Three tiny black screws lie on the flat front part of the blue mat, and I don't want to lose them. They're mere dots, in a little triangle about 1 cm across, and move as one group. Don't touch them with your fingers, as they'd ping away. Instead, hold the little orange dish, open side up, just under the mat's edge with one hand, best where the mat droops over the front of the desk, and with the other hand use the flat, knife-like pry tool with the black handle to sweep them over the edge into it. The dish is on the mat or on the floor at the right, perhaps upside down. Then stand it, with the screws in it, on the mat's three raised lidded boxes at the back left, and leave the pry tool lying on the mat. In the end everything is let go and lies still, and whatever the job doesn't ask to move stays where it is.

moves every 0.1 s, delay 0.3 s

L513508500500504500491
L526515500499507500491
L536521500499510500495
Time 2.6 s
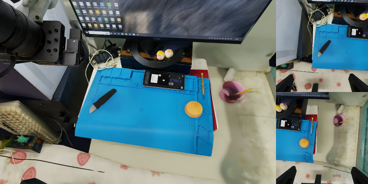C558 R575567307507589545599497490094 L455562311502589546600502492095

L539521502500510500500
L538521505501509500500
L538522506501508500500
L538522506501508500500
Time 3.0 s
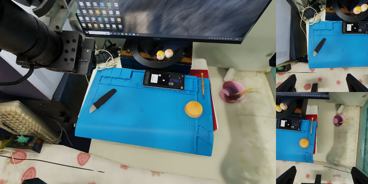C558 R575567307507589545599497490094 L463567310506590543598502482086

L538521506501508500500
L538521507502508500500
L539521507502508500500
L539522506501509500500
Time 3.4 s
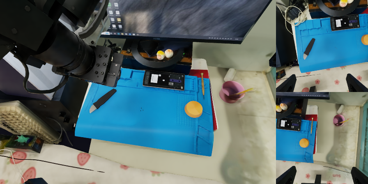C558 R575567307507589545599497490094 L477575309512591540595502468086

L540521506501509500500
L540522505501509500500
L541523504501510500500
L541523503501511500500
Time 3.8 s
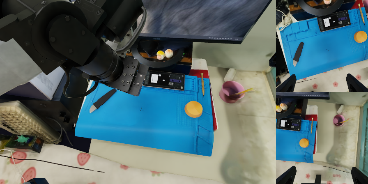C558 R575567307507589545599497490094 L489582310516591538591502458086

L541523503500511500500
L542523502500512500500
L542523502500512500500
L544520502501513499500
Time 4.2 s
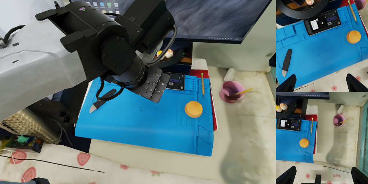C558 R575567307507589545599497490094 L502590310519591536586502449086

L545517503501513498500
L547514504501513497500
L548514504501513497500
L547515503501514498500
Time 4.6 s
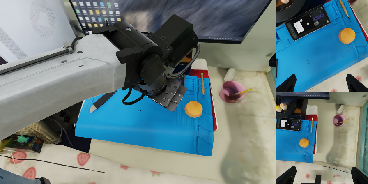C558 R575567307507589545599497490094 L513599309521593531579503439086

L546516502501514498500
L545518501501514498500
L543519501501513498500
L539518501501512498500
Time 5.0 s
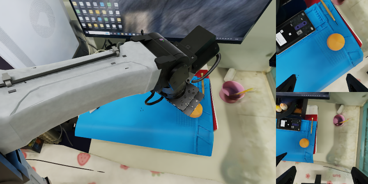C558 R575567307507589545599497490094 L525605310524593528572502431086

L531514501500509498500
L521513501501507498500
L514512501501504498500
L510513501501503499500
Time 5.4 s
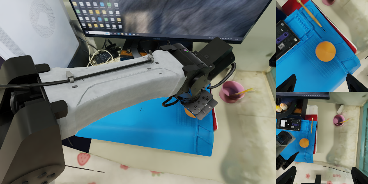C558 R575567307507589545599497490094 L537614310528593524563502423086

L508517499
L505520498499503501500
L503521497499503501500
L503518497
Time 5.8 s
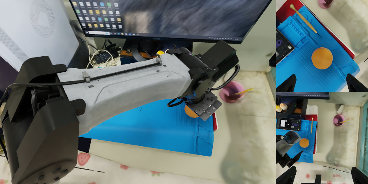C558 R575567307507589545599497490094 L540615311531592525562501421086

L503517498
L504516498
L503515498
L502512497
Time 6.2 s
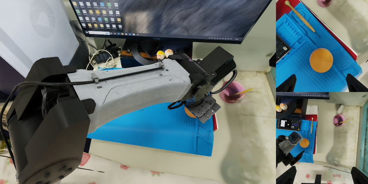C558 R575567307507589545599497490094 L540619311531592525561501421086

L501510497
L501509497
L501509496499502502500
L501509496499502502500
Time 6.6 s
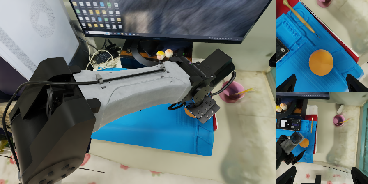C558 R575567307507589545599497490094 L541620311531592525561501421086

L501509496499502502500
L500509497
L500509497
L500509497
L500509497
L500509497
L500508497
L500505498
L500502498
hold
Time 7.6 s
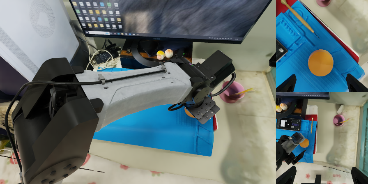C558 R575567307507589545599497490094 L541621311531592525560501420086

hold
L503507504
L506513507
L506513507
L507511508
L508504509
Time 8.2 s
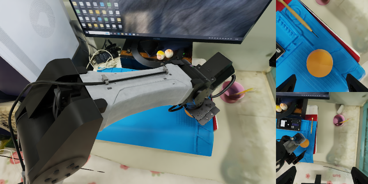C558 R575567307507589545599497490094 L541623310530592524559501419086

L509501510502499497500
L507502509502499497500
L506502507501499497500
L505501507501499497500
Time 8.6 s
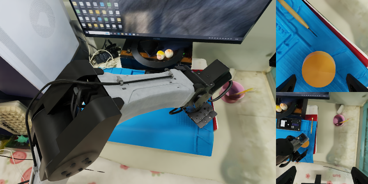C558 R575567307507589545599497490094 L542630311528593522559502419086

L504501505
L502504504
L501507504
L500506503
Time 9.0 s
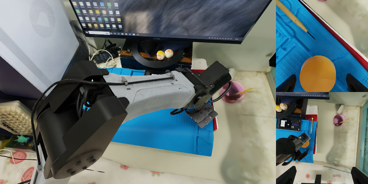C558 R575567307507589545599497490094 L544631312530593523559501419086

L499504503
L498502503
L498502502
L498502502
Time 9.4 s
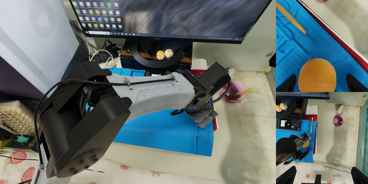C558 R575567307507589545599497490094 L544632312531592523559501419086

L498502502
L498503502
L498502502
L498502502
L497503502
L498502502
L497503502
L497502502
L497502502
L497502502
L497502502
L497502502
L497502502
L497502502
L498502501
L498502501
L498502501500500501490
L498502501500500501490
L498502500500500501494
L499502499
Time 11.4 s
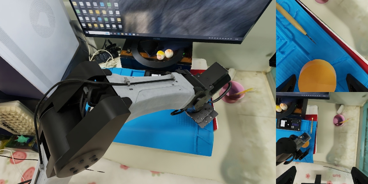C558 R575567307507589545599497490094 L544632312531592524559501419084

L499502499
L499502499
L499502499500500501490
L499502499500500501490
L499502499500500501495
L499502498
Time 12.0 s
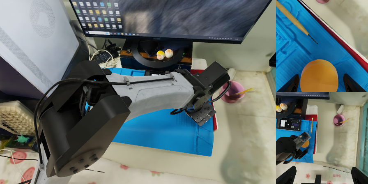C558 R575567307507589545599497490094 L544632313531592524559501419072

L499502498
L499502498
L499502498499500500460
L499502498499500500460
L500502498499500500460
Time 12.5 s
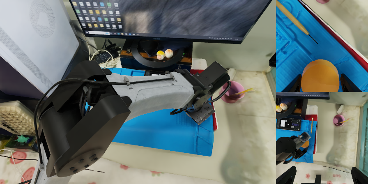C558 R575567307507589545599497490094 L544632313531592524559501419067

L500502498499500500460
L500502498499500500460
L500502498
L499502498
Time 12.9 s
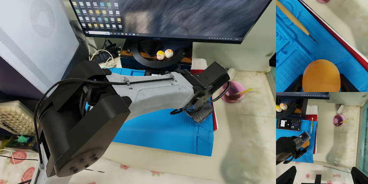C558 R575567307507589545599497490094 L544633313531592524559502419062

L499502498
L499502498
L499502498
L499502498
L499502498
L499502498
R493503503500501506491 L496487497500500498490
R485506507500502511491 L493472497501500495490
R481508509500502515495 L491463496502500494490
R474511513499503520500 L486455497505499487490
R467511515499503524500 L485447500509499480490
R462512517500503527500 L485443503512498473490
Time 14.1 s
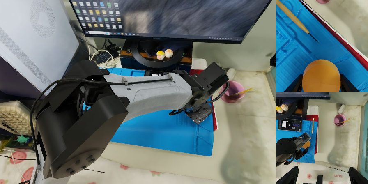C558 R574567308505589545599501488086 L543632312531592524559501419062

R461511517500503529500 L492438509515498469490
R461510517501504530500 L497437511516498466490
R460508518501504530500 L498437510517499466490
R460507517501503530500 L498436509517499465490
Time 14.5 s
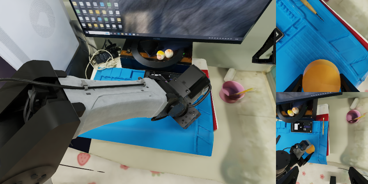C558 R566572312489589543597520484086 L532627308539588526560496420062

R460505516501503530500 L497433509517499465490
R461505514501503530500 L497431509517499464490
R461504512502503530500 L495431509518499464490
R462501510502503530500 L493431507518499464490
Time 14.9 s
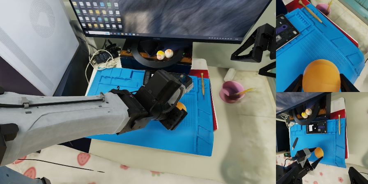C558 R556576316468584544588544479086 L524620307558574534560489421062

R463497508504504530500 L492430506518499465490
R464493506505504530500 L491428505518499465490
R464493504505503530500 L489426504519499464490
R465492503505503529500 L487427502519500464490
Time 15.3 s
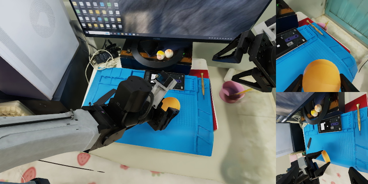C558 R547582319449575543572564473086 L518613307573554542559482421062

R466492502505503529500 L485427501519500464490
R467491500505503529500 L484425499520500465490
R468489499505503529500 L482424498521500464490
R469488499506502529500 L487435497518500471490
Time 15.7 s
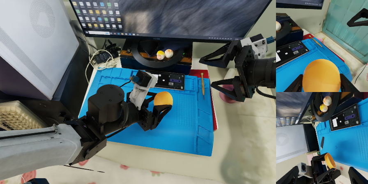C558 R537586319435560547551580469086 L512606307582531548556474421062

R470486498506502529500 L492448498515501478490
R473485498507503528500 L497457497512501484490
R476481499508503525500 L498464499510501489490
R480477500509502521500 L499471499508500491490
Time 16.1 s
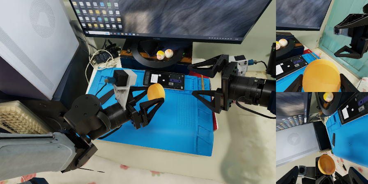C558 R528591317425542551526590465086 L506596307585506552551469420062

R488474504510502515500 L499475500507500493490
R492478504509502512500 L499476500507500494490
R493485503506503510500 L499478500506500494490
R491491500504502510500 L499479500506500495490
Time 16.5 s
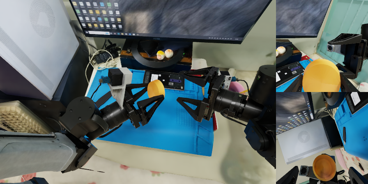C558 R521592315419524553505593464086 L506592307586498551548469418062

R491493499504502510500 L499479500506500495490
R492493500504503510500 L499479500505500495490
R493492500505503509500 L499479500505500495490
R496489501506503507500 L499479500505500495490
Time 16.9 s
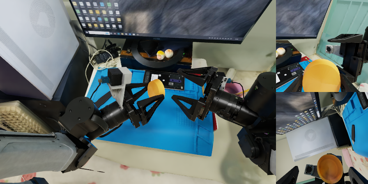C558 R518590315417514554494594466086 L506591307586497551548470418062

R498487501506502505500 L499479500505499495490
R500488501506502503500 L499479500505499495490
R499491500504501502500 L499480501505499495490
R499494500503500501500 L499482501505500495490
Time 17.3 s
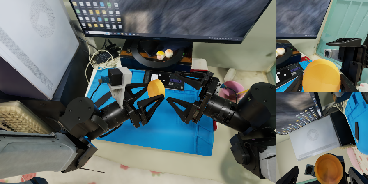C558 R517590315418508556487593467086 L506591306586497551548470418062

R499496499 L499482501505500495490
R499496499 L499482501505499495490
R499496499 L499483501505499496490
R499497499 L500484501504499496490
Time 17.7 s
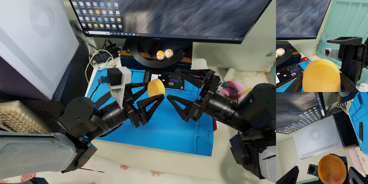C558 R517589315418506557485594468086 L506590306586496551547470417062

R499497499 L500485501504500496490
R499496499 L500485501504500496490
R499497499 L500485501504499496490
R499497499 L500485501504499496490
R499497499 L499485501504499496490
R499497499 L500485501504500496490
R499497499 L500485500504500496490
R499497499 L500485501504499496490
R499497499 L500485501504499496490
L500485501504499496490
L500485501504500496490
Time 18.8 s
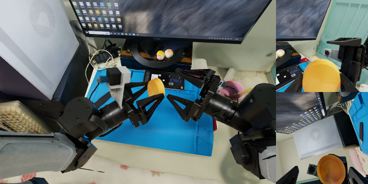C558 R517588315418506557485594469086 L506590306586495551547470417062

L500485500504500496490
L500486500504500497490
L500487501504499497490
L500488501503499497490
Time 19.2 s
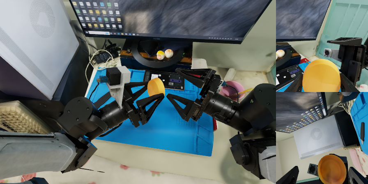C558 R517588315418505557485594470086 L506590306586495551547470417062

L500488501503499497490
L500488501503500497490
R491502499499501501500 L500488500503500497490
R483503497498501502500 L500488500503500497490
R480504497497501502500 L500488501503500497490
R485502500498503502500 L500488501503499497490
R491499503499504502500 L500488501503499497490
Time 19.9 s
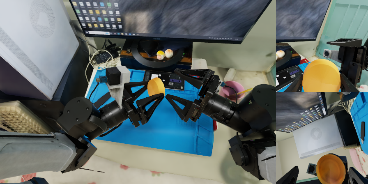C558 R513588313417505555485594470086 L506589306586494551547470417062

R493499502499504501500 L500488501503499497490
R494499502499503501500 L500488500503500497490
R496499502499503501500 L500488500504500497490
R496498501 L500488500503500498490
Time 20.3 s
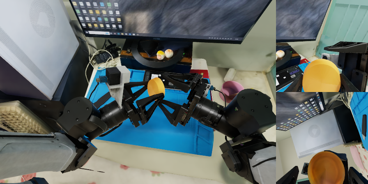C558 R508589312417504555483593468086 L506589306586494551547470417062

R496497501 L500489500503500498490
R495496499 L500490501503500498490
R497496500 L500491501
R500497501 L500491501
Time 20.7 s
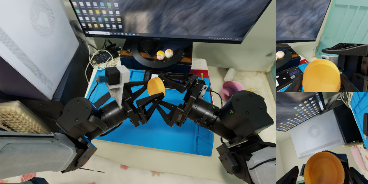C558 R505589312417504556483593467086 L506589306586493551547470417062

R501499503 L500491501
R501500502 L500491501
R501500502 L500492501
L500492501
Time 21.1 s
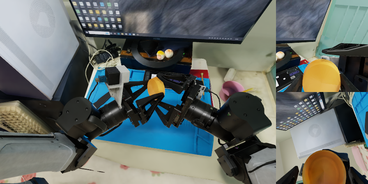C558 R505588311418503556482593468086 L506589306586493551547470417062

L500493501
L501494501
L501494501
L500495501
